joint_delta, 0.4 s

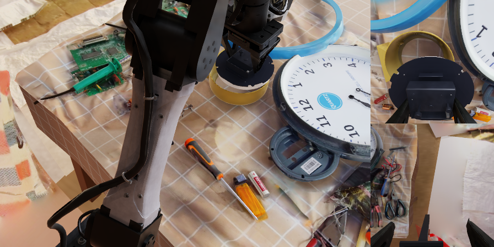R joints -14 76 98 -84 -6 -11, 272 -279 314, 49 -1 -87, -1 -100 0, 92. L joints 12 124 110 -75 1 14, 420 314 101, 4 0 -100, -4 -100 0, 52. Camera -135 -2 687, 49 40 -78, 64 -77 0

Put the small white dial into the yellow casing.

L516551573479507540490
